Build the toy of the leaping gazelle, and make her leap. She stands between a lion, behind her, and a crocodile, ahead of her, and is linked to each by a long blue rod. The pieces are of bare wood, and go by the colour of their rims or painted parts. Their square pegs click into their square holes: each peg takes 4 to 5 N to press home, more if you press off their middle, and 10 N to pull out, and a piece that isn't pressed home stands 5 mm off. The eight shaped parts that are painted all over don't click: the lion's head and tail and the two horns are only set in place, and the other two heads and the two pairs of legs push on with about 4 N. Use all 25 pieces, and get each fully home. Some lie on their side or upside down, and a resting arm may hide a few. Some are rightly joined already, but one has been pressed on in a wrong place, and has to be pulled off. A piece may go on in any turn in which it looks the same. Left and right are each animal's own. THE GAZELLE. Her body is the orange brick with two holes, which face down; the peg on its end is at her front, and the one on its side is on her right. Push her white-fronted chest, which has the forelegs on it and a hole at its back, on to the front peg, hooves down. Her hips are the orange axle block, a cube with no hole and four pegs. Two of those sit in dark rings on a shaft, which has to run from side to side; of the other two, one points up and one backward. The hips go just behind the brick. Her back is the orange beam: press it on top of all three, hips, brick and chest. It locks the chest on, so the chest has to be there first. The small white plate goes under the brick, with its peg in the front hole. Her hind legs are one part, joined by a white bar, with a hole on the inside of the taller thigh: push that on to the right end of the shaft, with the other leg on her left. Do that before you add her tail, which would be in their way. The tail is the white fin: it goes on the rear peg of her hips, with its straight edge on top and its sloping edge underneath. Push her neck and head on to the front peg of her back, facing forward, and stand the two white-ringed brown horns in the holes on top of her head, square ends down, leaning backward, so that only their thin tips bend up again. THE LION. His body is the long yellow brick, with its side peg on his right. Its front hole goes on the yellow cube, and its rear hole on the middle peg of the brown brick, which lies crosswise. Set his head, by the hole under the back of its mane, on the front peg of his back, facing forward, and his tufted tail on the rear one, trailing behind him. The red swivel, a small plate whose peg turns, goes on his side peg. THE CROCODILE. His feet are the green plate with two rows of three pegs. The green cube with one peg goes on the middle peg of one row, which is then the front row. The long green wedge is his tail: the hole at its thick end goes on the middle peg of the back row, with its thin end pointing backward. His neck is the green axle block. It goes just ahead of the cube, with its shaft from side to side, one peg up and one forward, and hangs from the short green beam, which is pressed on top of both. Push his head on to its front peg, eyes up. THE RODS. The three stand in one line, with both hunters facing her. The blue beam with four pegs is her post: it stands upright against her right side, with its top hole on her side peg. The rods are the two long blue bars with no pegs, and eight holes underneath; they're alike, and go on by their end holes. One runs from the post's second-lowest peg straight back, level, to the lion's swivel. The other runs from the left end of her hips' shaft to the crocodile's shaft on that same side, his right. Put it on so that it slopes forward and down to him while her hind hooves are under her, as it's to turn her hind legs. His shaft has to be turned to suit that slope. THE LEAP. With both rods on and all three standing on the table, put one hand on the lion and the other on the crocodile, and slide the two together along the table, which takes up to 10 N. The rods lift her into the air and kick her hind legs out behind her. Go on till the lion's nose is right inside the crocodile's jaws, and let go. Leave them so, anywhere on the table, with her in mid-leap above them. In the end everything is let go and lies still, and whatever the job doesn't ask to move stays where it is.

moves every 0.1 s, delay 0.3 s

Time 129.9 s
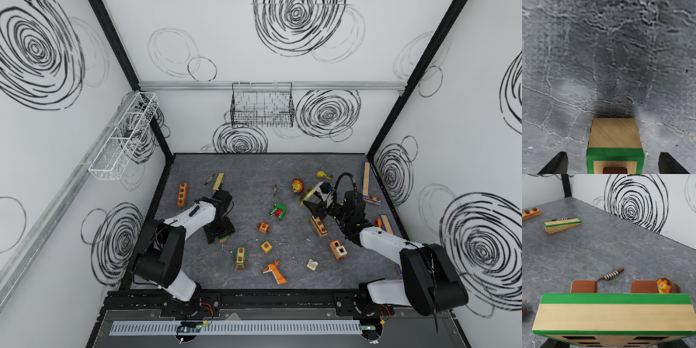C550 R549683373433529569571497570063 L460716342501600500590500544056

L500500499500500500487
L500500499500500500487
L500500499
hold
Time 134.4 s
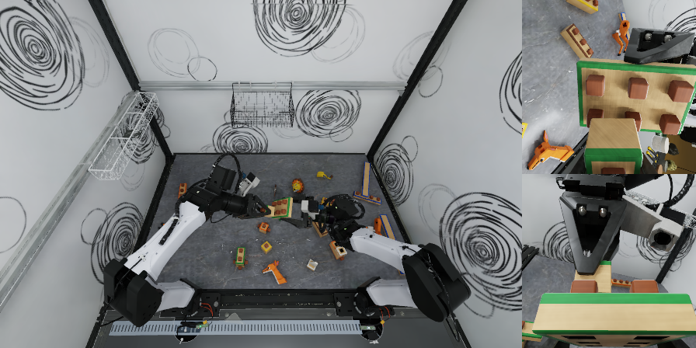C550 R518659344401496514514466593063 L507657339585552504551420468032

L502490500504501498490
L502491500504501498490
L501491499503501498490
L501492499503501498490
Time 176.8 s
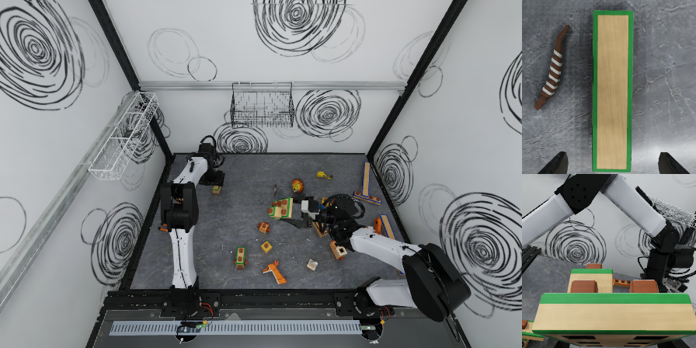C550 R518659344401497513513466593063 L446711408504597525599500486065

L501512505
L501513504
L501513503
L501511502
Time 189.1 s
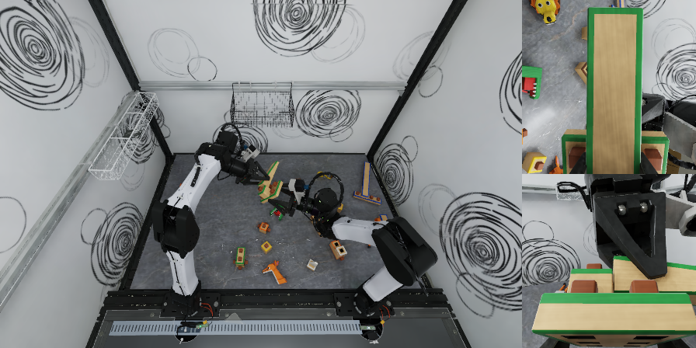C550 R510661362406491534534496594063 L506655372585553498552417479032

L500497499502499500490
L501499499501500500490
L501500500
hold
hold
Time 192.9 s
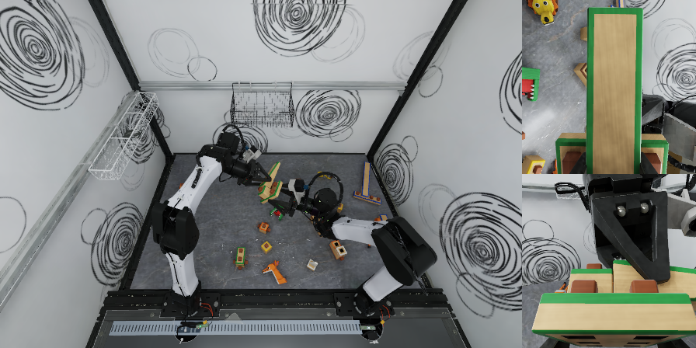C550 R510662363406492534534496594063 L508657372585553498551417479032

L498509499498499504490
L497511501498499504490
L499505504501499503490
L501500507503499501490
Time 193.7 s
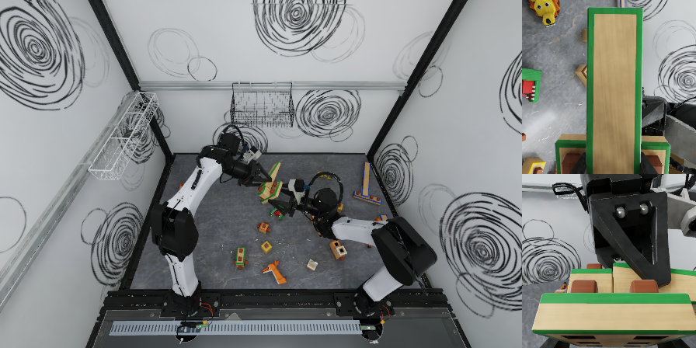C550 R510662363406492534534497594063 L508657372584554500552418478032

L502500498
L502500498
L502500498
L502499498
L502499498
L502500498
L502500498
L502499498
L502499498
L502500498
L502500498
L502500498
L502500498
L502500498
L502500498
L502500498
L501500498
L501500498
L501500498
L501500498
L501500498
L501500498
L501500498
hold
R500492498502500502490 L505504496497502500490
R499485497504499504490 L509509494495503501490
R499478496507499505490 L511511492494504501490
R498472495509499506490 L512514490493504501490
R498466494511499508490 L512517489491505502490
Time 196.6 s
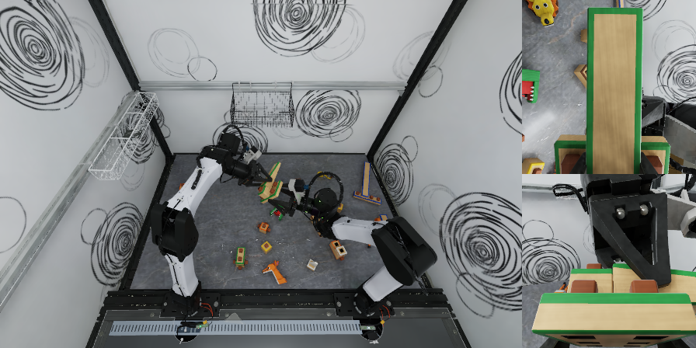C550 R510662363406492534534496594063 L508657372585553499552417478032

R497460492514498509490 L513520487490505502490
R498461492513499509490 L513520487491505502490
R498461492513499509490 L513519488491505502490
R498461492513499509490 L513520488491505502490
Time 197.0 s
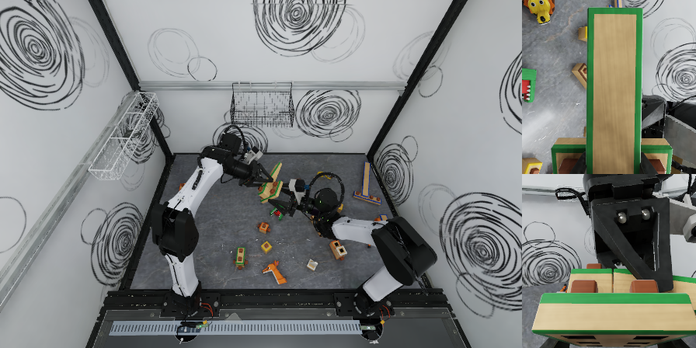C550 R510661362406491533533496594063 L509657371585553499551417478032

R498461492513499509490 L513520488491505502490
R498469495510499507490 L510516491493504502490
R499476497508500505490 L508514493494503502490
R499481498506500504490 L507512495495503501490
R500485499504500503490 L506510497496502501490
R500485499504500503490 L506510496496502501490
R500489499503501503490 L505509497496502501490
R500492500502501502490 L504508498497502501490
R501495501501501501490 L503507499497501501490
R501497501500501501490 L502506500
R502500502499501500490 L501505501498501501490
R502502502 L501504501
R501502502 L501504501
L501504501
L501504501
L501504501
R500502501 L501504501
R501502501 L501504501
R501502501 L501504501
L501504501
L501503501
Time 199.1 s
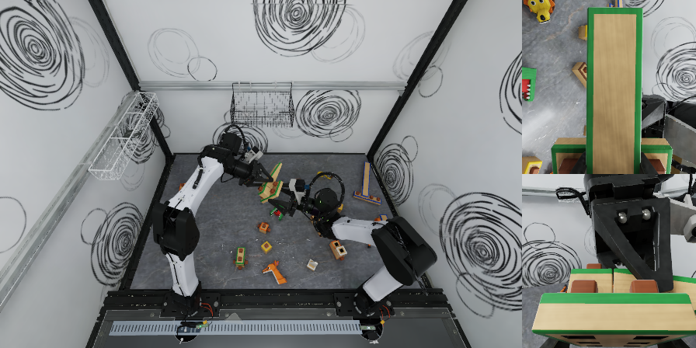C550 R510661362406490533534496594063 L509657371585553497552417479032

L500502501
L500502501
L500502501
L500502501
L500502501
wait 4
L500501500501499500534
L500502500501499500534
L499502501501499500523
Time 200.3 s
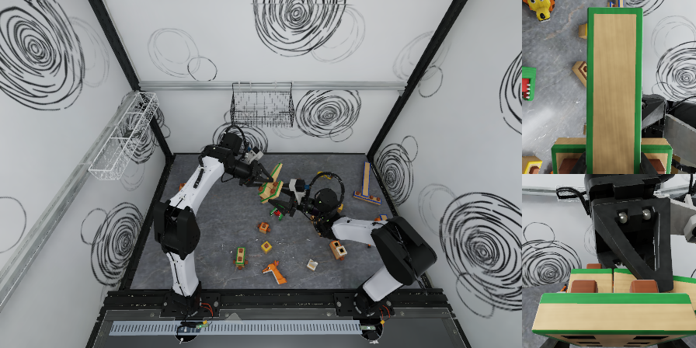C550 R510661362406491533534497594063 L509657371585553497552417479032

R500495499 L495504503500498502500
R500494499 L494503503500497502500
R500494499 L494503503500497502500
R500495500 L485499499499498502500
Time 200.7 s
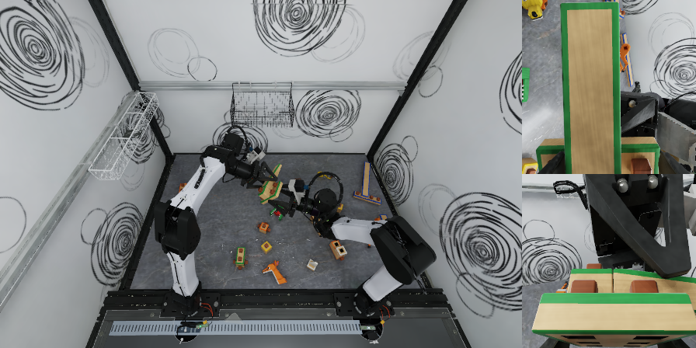C550 R510663362406492533533498594063 L511657370585552495550416478065

R500495500 L475495496498499503500
R500494498 L465488493497498503500
R499493497501499501490 L458483492497497504500
R513495498 L460492490496495508500
R526496499501498501490 L466501484495494512500
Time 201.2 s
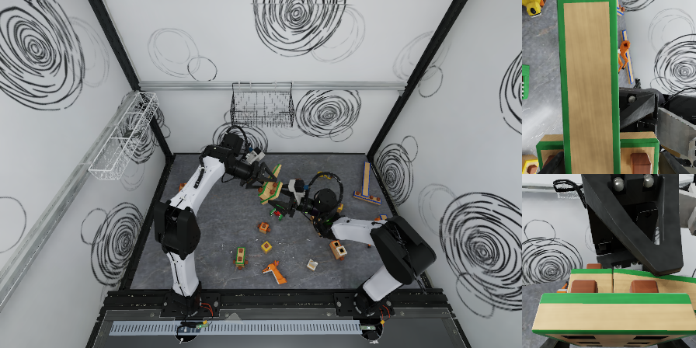C550 R510662362406492533533497594063 L508655368585553493550416478065

R538497500 L479522473490494520500
R541496498501499501490 L485535465489494527500
R526495494500498500490 L487545457488495532500
R511495492499498500490 L487548455488495534500
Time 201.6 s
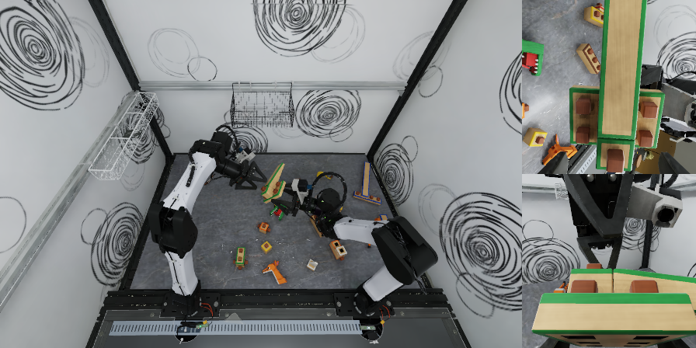C550 R517663364407491535536496593063 L500656365581558491557419486065

R501496492499497500490 L478549457490494536500
R499501493498497500490 L472548459492493538500
R499502494497498500490 L465545459495494540500
R499502494497498500490 L460542459498494540500
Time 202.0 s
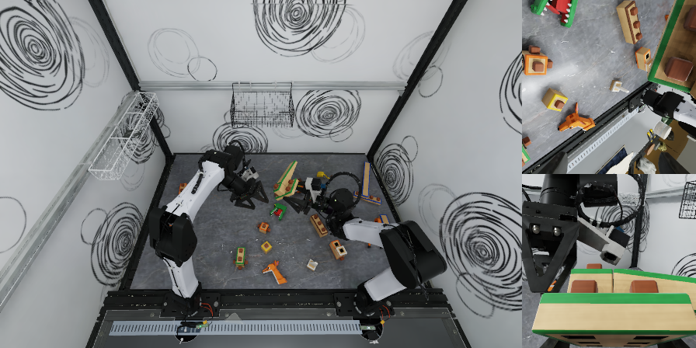C550 R524661365408490537537495593063 L501669351563575480575434493065

R499502494497498500490 L455539461501495540500
R499502494497498500490 L452537464503496540500
R499502494497498500490 L457532471505497533500
R499502494497498500490 L462529477507498527500
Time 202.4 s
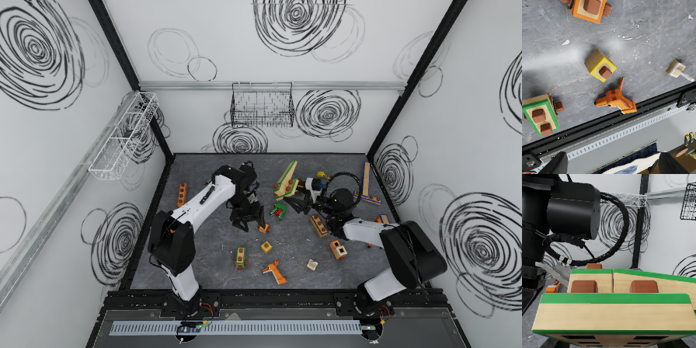C550 R524661365407490536537494593063 L494686333529591470595468496065

R499502494497498500490 L470523486506497518500
R499502494497498500490 L478518494506497511500
R499501495498498500490 L484510503507496507500
R499499496 L487504506507497505500
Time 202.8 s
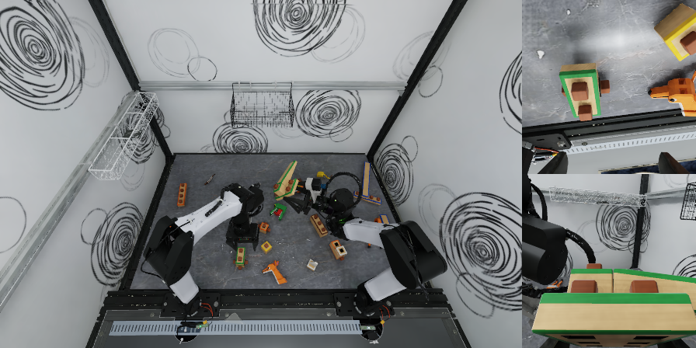C550 R524661365407490536537495593063 L485696320503594467599494492065

R499499497 L489499508508497504500
R499499497 L489498507507497504500
R500499498 L489498506507497504500
R500499498 L488498506506497505500
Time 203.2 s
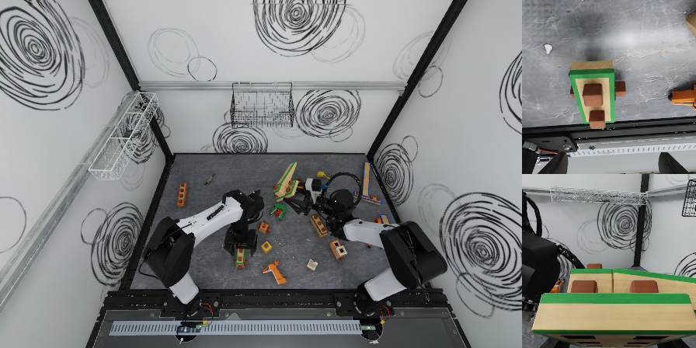C550 R524662364407490536536496593063 L484699319501595468600496492065

R500499498 L488498506506497505500
L488498506506496505500
R500499498 L488498506506496504500
L488498506506497504500
L488498506506497504500
L488498506506497504500
L488498506506497504500
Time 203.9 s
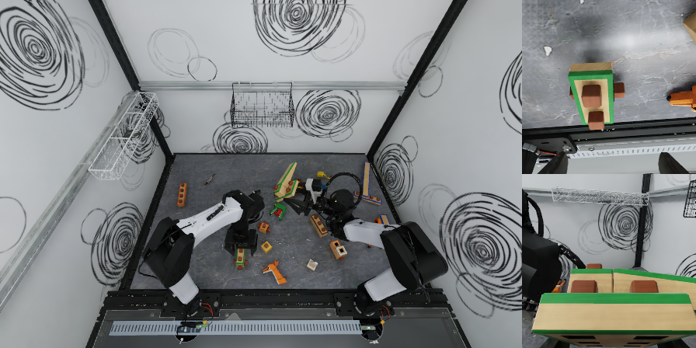C550 R524661364407490535536496593063 L484699320501595468600496492065

L488498506506497504500
L488498506506497504500
L489499505505497504500
L492500504503498503500
L495501503501498503500
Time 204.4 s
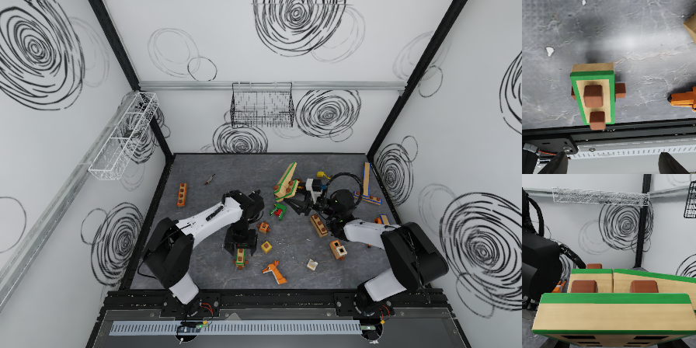C550 R524661363407490535536496593063 L484699320501595470600496492065

L496502502
L496501502
L497501502
L497501501
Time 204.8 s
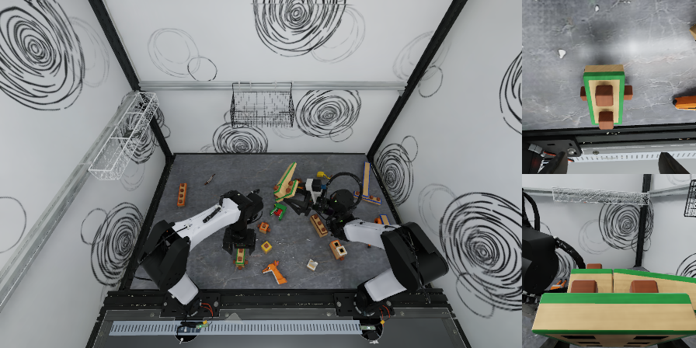C550 R524661363407491535536496593063 L482698320499596473600499493065

L497501501
L497501501
L497501501
L496509501
L496517500500498501500
L496523498
L499523499
L502520501
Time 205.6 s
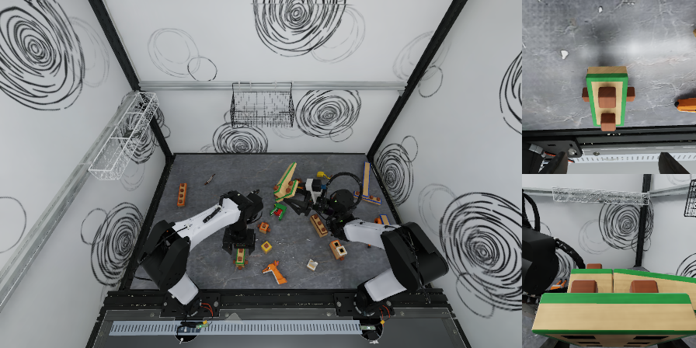C550 R524661363407491535536496593063 L481700320498596473600500493065

L503516503
L504514502
L503513501
L503512500
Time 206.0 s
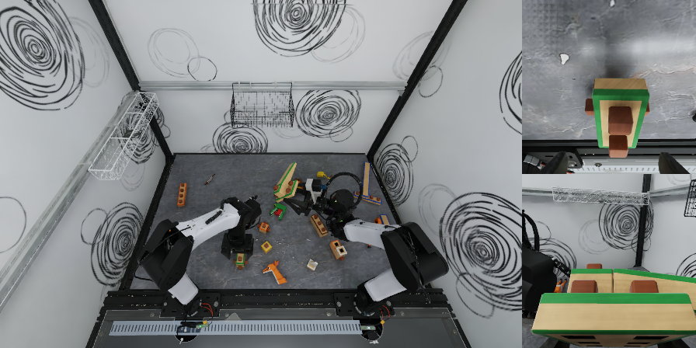C550 R524661363407491535536496593063 L480706319498596472600501495065

L502512499
L502512498
L502511498
L503508499
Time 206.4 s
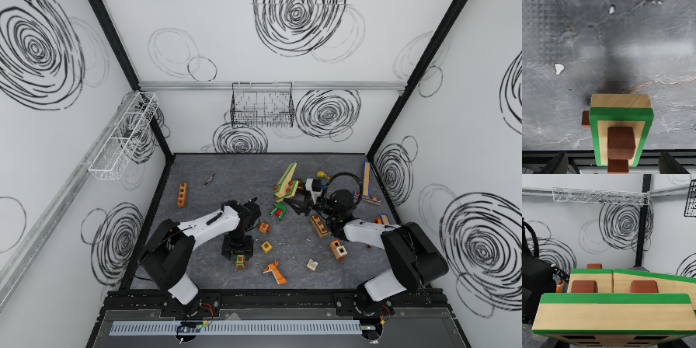C550 R524661363407491535536496593063 L480709319499596474600500496065

L503505500
L503504499
L502504498
L502504498
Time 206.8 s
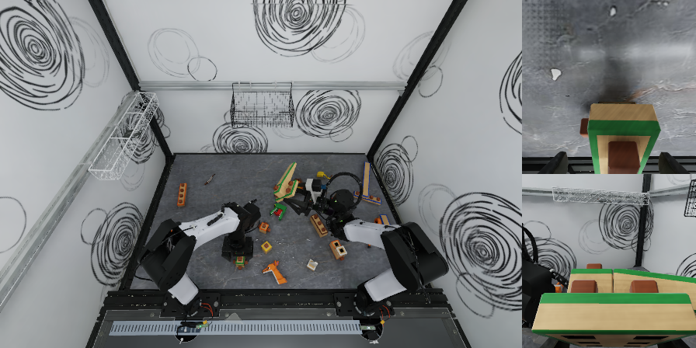C550 R524661363407491535536496593063 L480711319499597474600500496065

L501504498
L501504498
L501504498
L501504498
L501504498
L501504498
L501503499
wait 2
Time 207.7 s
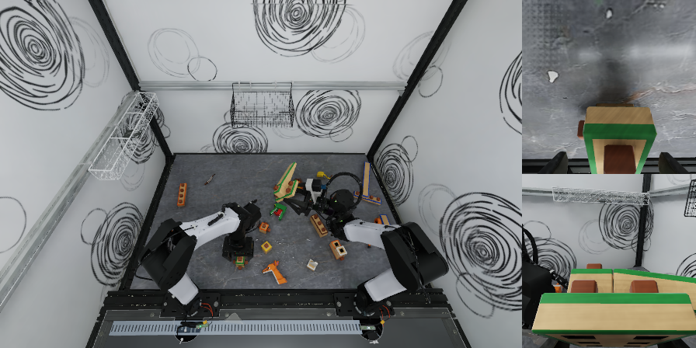C550 R524661363407491535536496593063 L481712318499597474600500495065

hold
L500500500500500500460
L500500500500500500460
L500500500500500500472
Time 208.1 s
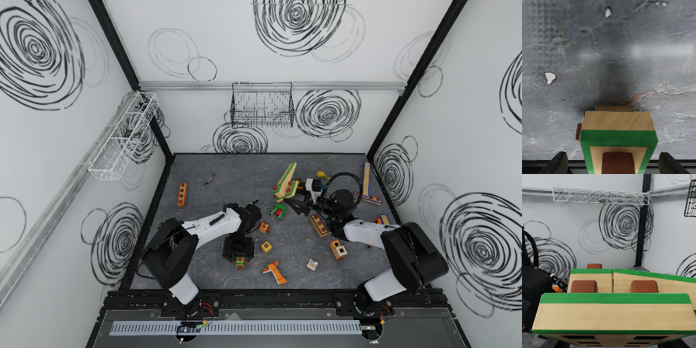C550 R524661363407491535536496593063 L481712318499596474600500495065

L500500499500500500487
L500500500500500500487
L500500499500500500487
L500500500
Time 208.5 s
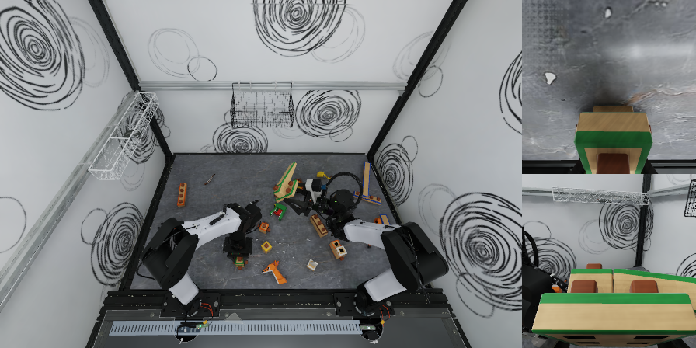C550 R524661363407491535536496593063 L481712318499596474600500495032

L500500500
L500500499
L500500499
R496495489513497497490 L498490497498500501490
R492490478527495495490 L496481494497501502490
R490486466539493494490 L501469497499502497490
R490480460547492495490 L508460502501504491490
R492478459550492497490 L519451510508508480490
R493478459551493498490 L528445514512513471490
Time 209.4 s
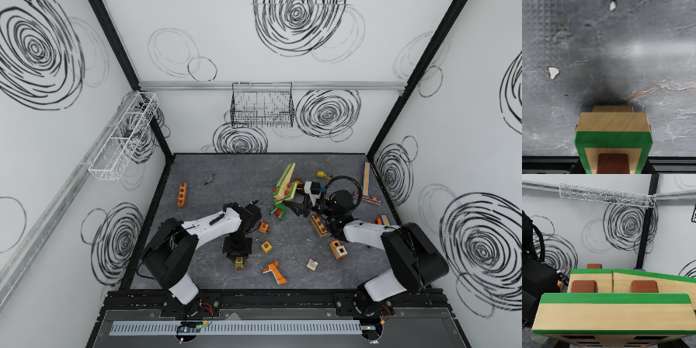C550 R522661359405490530531481593063 L480710318497596472600502495032

R496483464544494499490 L531439516516516465490
R497486468537495500490 L532435517519519462490
R499491481522498501490 L530431515523521462490
R500496492510500501490 L530426514527522461490
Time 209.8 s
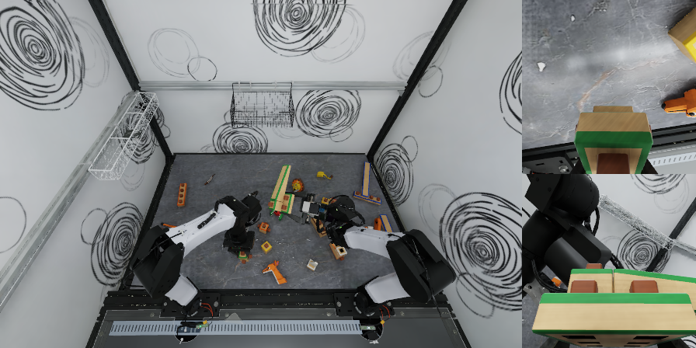C550 R518655346402485514520440578063 L487697321516597481597481485032

R501499499504501500490 L527420511531523462490
L524416508534523463490
L520418506535521467490
L516421505535519471490
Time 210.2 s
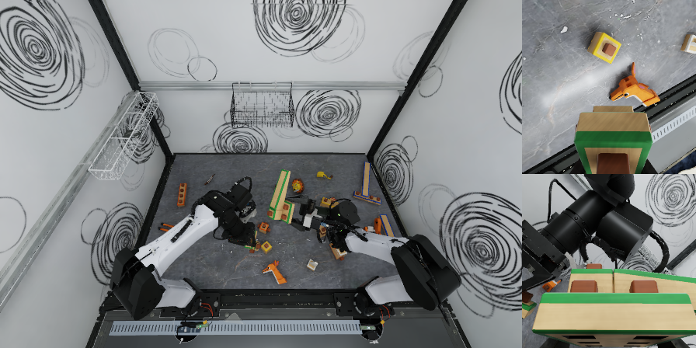C550 R518653341402483508518428568063 L492681323542590492584458466032

L516440506528513478490
L518456508521509483490
L518474507514506489490
L518483506510505492490
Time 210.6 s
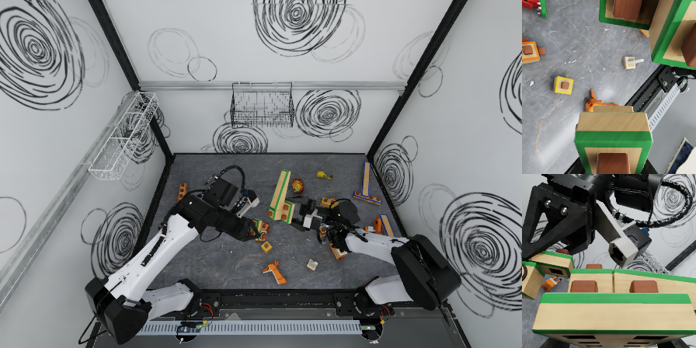C550 R518653341402483508518427566063 L496662324566575505563449441032

L515486504508505493490
L511487506506503494490
L507487506506502494490
L506487505506502494490
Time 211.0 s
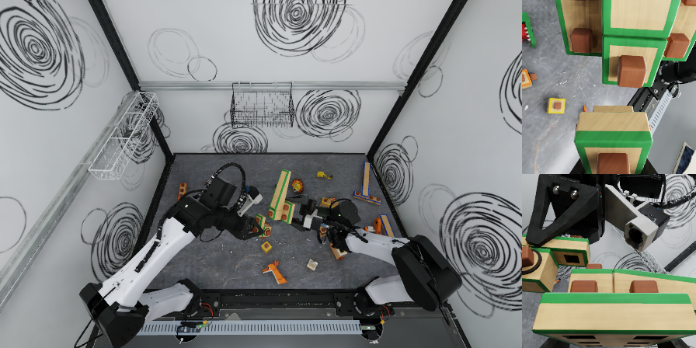C550 R518653341402483508518427566063 L500658324571570507556450434032

L506486504506502494490
L506486504506502494490
L506486504506501494490
L506486504506502494490
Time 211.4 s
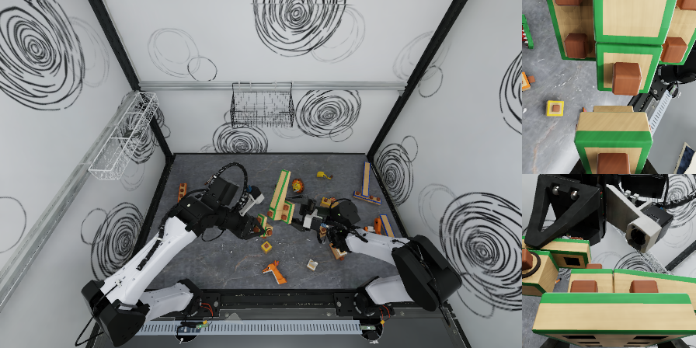C550 R518653341402483508518427566063 L501658325571570507556450434032

L506486504506502494490
L505487504506502494490
L505487504506502494490
L505487504506502494490
L506487503506502494490
L506487503506502494490
L505488502505502495490
L504489501504502495490
L503489501504502496490
L503489501504502496490
L503489501504502496490
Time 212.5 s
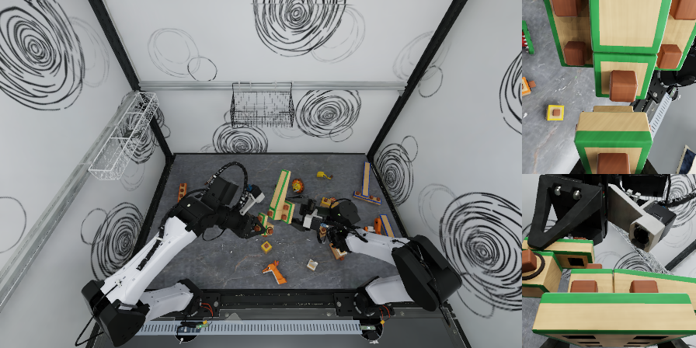C550 R518653341402483509518427566063 L501658325572569508555450433032

L503489501504502496490
L503489501504502496490
L504489501504502496490
L503490501504501497490
L502492501503501497490
L501492501503500498490
L501493501502500498490
L501494500
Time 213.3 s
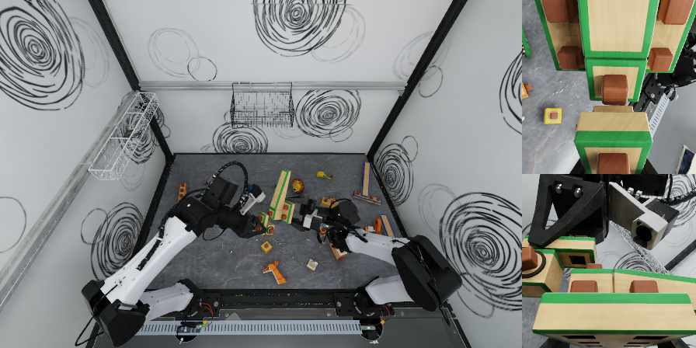C550 R518653341402483509518427566063 L502657325573567508553450432032

L500494501
L499495504
L499496507501499499490
L499497507
L499496509502498500490
L499494511502498499490
L499493511502498499490
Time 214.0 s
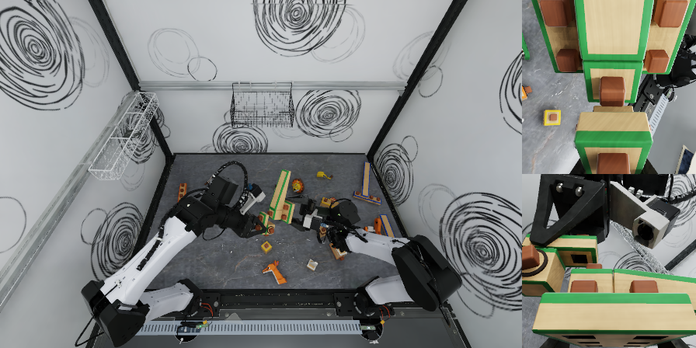C550 R518653341402483509518427566063 L502656326574567508553450431032

L500493509502498499490
L501494506
L503494504503501499490
L506492503503502499490
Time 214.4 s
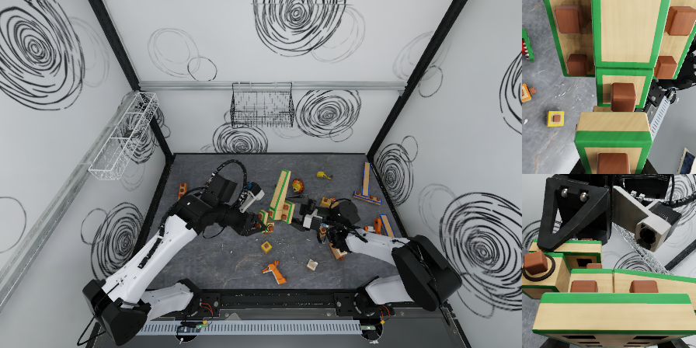C550 R518653341402483509518427566063 L501656328574567509554450432032

L508491503503503499490
L506492503503502499490
L505494502
L503495501
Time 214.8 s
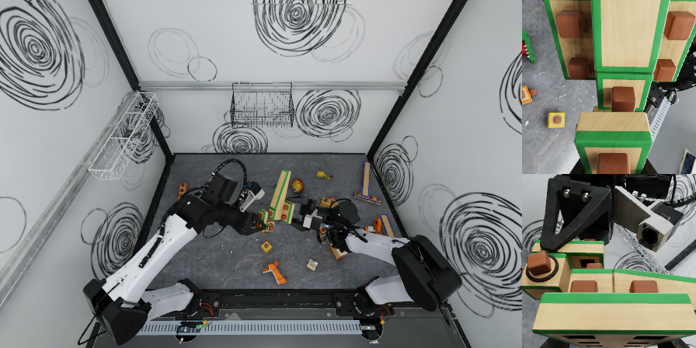C550 R518653341402483509518427566063 L502656328574567509553451431032

L503495502
L502495502
L502495502
L502495502
L502495502
L502495502
L502496502
L502498501
hold
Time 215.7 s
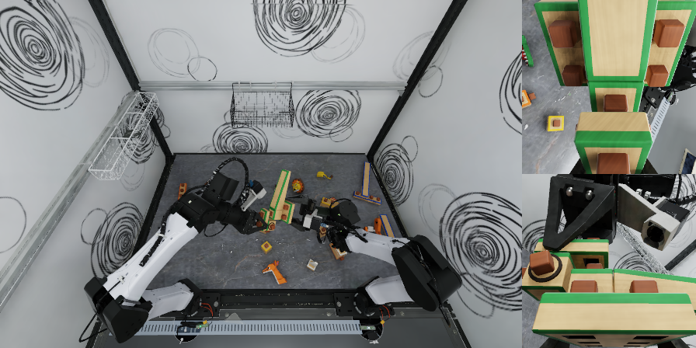C550 R518653341402483509518427566063 L503655328574566509552451430032

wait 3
L500501502
L499502503
L500502502
L502502501500501500490
L502502501
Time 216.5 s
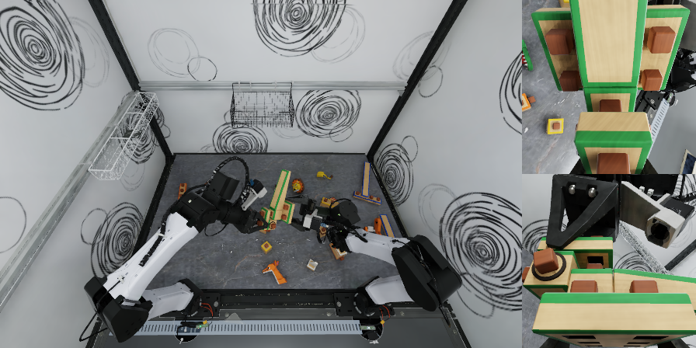C550 R518653341402483509518427566063 L503654328575566509552452429032

L502502501
L503502501
L503501500
L503502501500502500490
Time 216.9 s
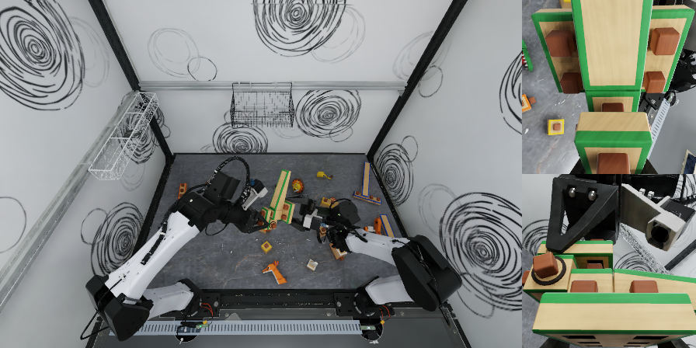C550 R518653341402483509518427566063 L504655329575566509552452429032

L503503501
L504504502
L504504502499500500490
L507496501502500497490
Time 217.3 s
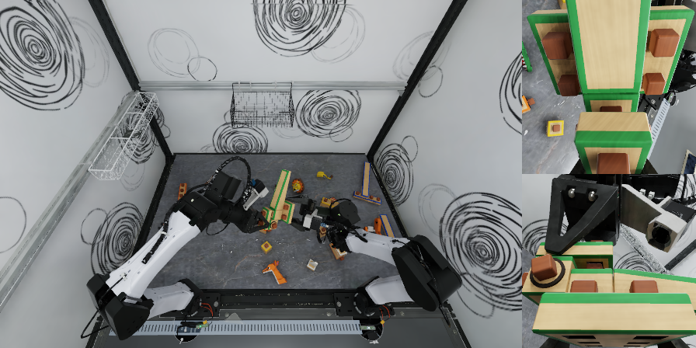C550 R518654342402483509518427566063 L504655329575566509551452429032

L508489501504499495490
L505496496500499497490
L502504490496500499490
L497509494496498502490
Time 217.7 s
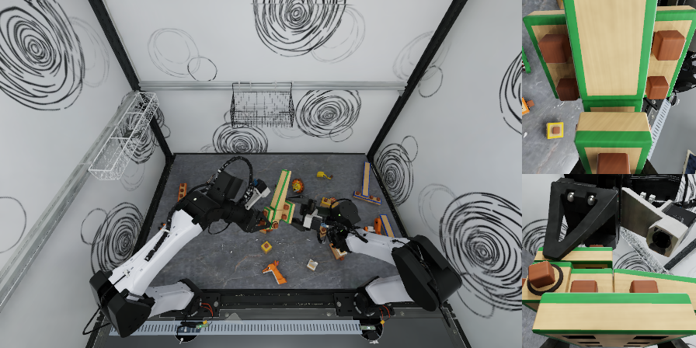C550 R518653342402483509519427566063 L506655330575566509551452429032

R499501500 L494514498496496504490
L494514498496497504490
L497506503500497502490
L499499508504496499490
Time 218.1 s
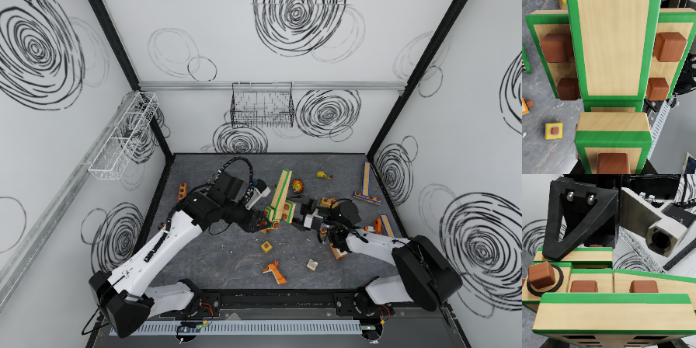C550 R518653342402483509519427566063 L506655329574566509552452430032

L500499505502498499490
L500500501
R499500498 L501501497499500499490
R499500498 L500501497
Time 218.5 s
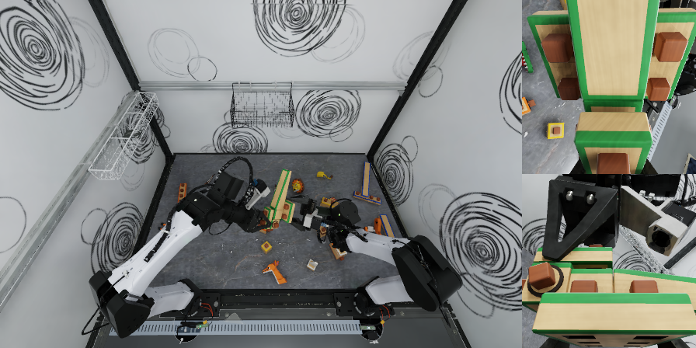C550 R518653342402483510519428566063 L506656330574566511553452430032

R499500498 L500501497
R499500498 L500501497
R499500498 L500501497
L500501497
L500501497
L501501498
L501501499
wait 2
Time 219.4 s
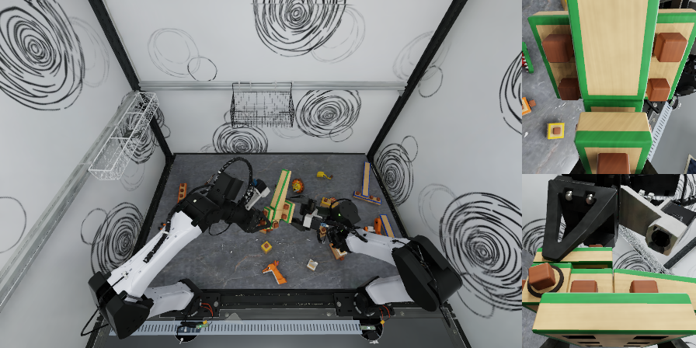C550 R518653342402483509519428566063 L505656330574566511553452430032

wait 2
R499497497502499501490 L504503501500501500490
R498493495503497502490 L507505503499502500490
R498490492505496502490 L508507504
R497487489506495503490 L508508505
R497484487507495504490 L508509505499502501490
R496480485508494505490 L508510506
